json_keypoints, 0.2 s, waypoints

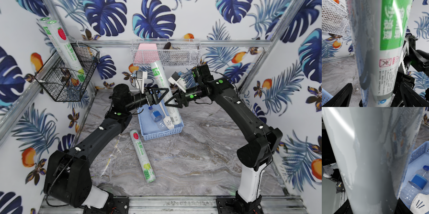R 381 22 310, 0 89 -45, 87 -22 -44, 48. L 405 53 360, 48 -88 5, -71 -36 60, 75. Camera -56 61 808, 63 0 -78, 0 -100 0
{"right": {"points": [381.3, -85.1, 364.6, 351.5, 29.4, 325.0, 411.0, 14.2, 295.1]}, "left": {"points": [347.7, 157.6, 354.4, 371.4, 35.5, 389.0, 439.3, 69.6, 331.3]}}

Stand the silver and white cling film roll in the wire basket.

{"right": {"points": [381.0, -84.5, 365.8, 370.1, 24.9, 316.1, 392.4, 18.9, 304.7]}, "left": {"points": [351.2, 148.0, 360.9, 378.6, 26.8, 397.0, 447.2, 63.8, 340.2]}}
